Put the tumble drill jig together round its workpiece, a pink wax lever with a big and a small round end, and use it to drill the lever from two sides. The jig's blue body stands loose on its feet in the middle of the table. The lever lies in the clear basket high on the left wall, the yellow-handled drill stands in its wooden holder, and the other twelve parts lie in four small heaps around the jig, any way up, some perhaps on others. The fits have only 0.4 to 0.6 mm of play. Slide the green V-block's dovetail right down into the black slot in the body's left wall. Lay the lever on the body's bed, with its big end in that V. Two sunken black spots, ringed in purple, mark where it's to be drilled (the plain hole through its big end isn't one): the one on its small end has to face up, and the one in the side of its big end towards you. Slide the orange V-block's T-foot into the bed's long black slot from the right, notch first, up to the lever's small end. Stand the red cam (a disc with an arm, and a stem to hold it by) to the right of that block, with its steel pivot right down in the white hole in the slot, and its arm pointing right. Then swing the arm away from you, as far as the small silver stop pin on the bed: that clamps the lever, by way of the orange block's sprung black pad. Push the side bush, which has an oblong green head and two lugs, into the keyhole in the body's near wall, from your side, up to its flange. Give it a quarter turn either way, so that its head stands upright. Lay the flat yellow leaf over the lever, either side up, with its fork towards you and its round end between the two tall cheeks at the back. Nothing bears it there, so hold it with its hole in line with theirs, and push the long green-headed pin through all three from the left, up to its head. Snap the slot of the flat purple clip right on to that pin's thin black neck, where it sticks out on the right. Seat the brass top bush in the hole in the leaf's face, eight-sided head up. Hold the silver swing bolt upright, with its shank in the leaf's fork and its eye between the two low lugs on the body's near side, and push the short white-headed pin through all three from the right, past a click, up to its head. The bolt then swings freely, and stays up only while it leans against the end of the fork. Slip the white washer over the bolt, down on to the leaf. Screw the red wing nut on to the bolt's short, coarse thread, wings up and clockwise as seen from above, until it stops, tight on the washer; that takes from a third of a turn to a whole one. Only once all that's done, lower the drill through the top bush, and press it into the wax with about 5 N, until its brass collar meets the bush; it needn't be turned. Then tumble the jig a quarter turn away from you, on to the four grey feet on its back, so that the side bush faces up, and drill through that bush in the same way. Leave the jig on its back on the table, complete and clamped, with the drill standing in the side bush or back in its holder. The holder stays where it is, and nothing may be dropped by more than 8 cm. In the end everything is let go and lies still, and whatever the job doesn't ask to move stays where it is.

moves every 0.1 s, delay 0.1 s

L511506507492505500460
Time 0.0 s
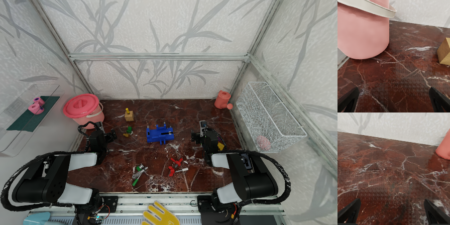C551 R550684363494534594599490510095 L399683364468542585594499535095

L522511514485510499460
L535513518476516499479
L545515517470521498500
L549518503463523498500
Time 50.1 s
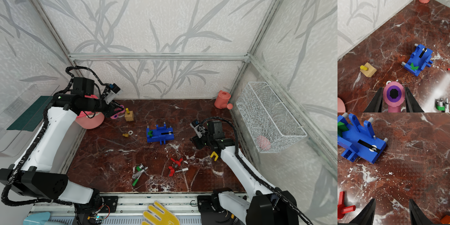C551 R536674341461571558582498557050 L446628360552569550568502427027

L564549514502526500490
L564551506502526500490
L564549500503526499490
L562549495503525498490
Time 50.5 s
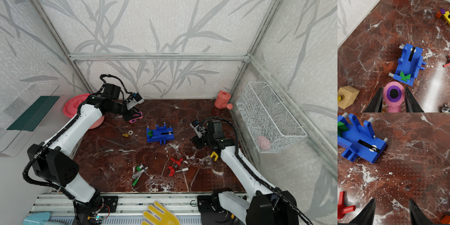C551 R536674341461571558582498557050 L466646362562572532547500412027

L561551492503525497490
L554551492502522497490
L548549493502520497490
L534541497502516497490
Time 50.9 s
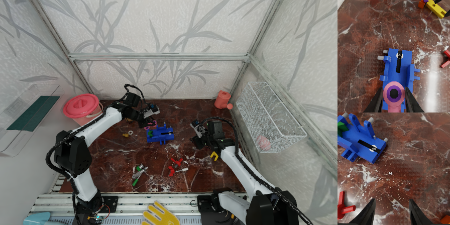C551 R536674341461571558582498557050 L483664358567573515525497403027

L525535499503512497490
L514527500503508497490
L508522499503505497490
L505514498502504497490
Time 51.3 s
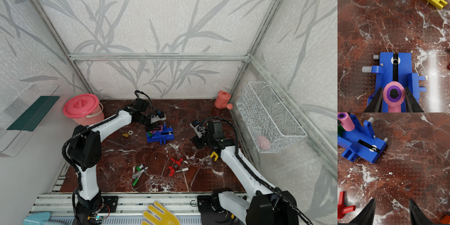C551 R536674341461571558582498557050 L490676358568573509515498401027

L505508497502504497490
L504504497501503497490
L503503496501503498490
L503504495500503498490
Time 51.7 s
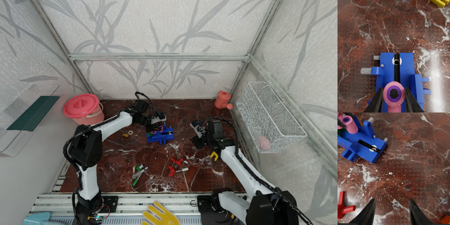C551 R536674341461571558582498557050 L490677358569572510515499401027

L503504495500503498490
L502503495
L502502496
L501500498
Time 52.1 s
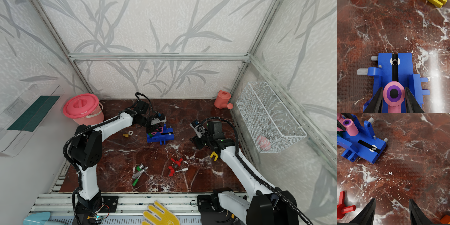C551 R536674341461571558582498557050 L491678357570571508513499401027

hold
hold
hold
hold
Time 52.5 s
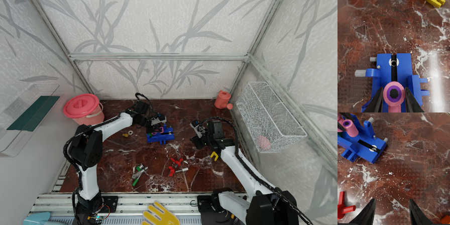C551 R536674341461571558582498557050 L491679357571570508512499401027

L501502500
L503504500500500501490
L503505500
L503508500
L501511501
L500512502
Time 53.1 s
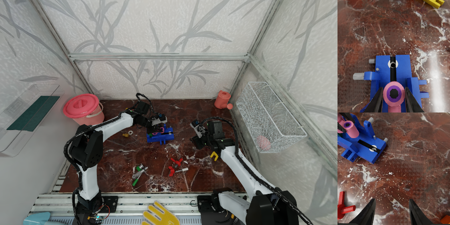C551 R536674341461571558582498557050 L492679357571570507511500401027

L499513502
L498513502
L498511502
L498512502
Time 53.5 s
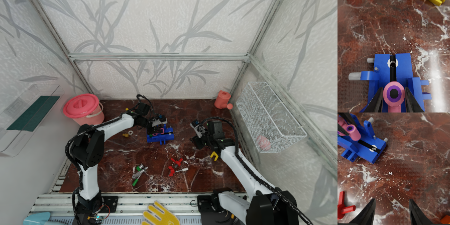C551 R536674341461571558582498557050 L492681356571570507511499401027

L498512502
L497511502
L497511502
L497511503
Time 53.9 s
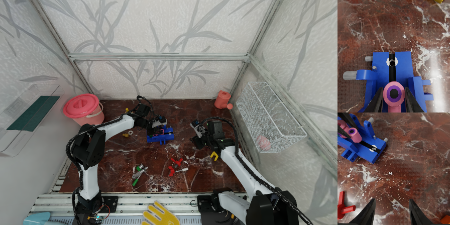C551 R536674341461571558582498557050 L492684356571570507511499401027

L497512503
L497512503
L497510503
L497507503
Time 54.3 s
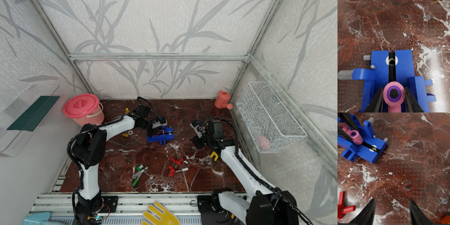C551 R536674341461571558582498557050 L492686356571570507511499401027

L497505502
L497505502
L498505501
L499503501
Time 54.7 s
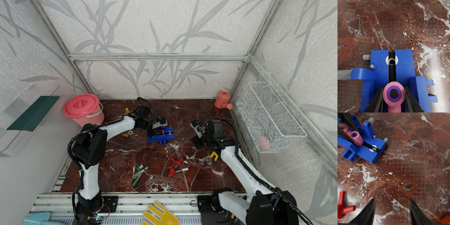C551 R536674341461571558582498557050 L492687356571570507511499401027

L499502501
L499502501
L499502501
L499502501
L499502501
L499502501
L499502501
L499502501
L499502501
L499502501
L499502501
L499502501
L499502501
L499502501
L499502501
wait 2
R514504501496508499506 L499502500500500500514
R528508502492516498506 L499502500500500500510
R547514501487527497500 L499500500500500500507
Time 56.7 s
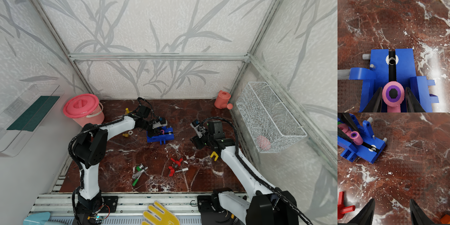C551 R538674341463572559584499555053 L492687356571571507511499401031

R558517499484534497500
R564516494483538497500 L490490501
R565515489483540497500 L480480500
R557513485484536497500 L471471499
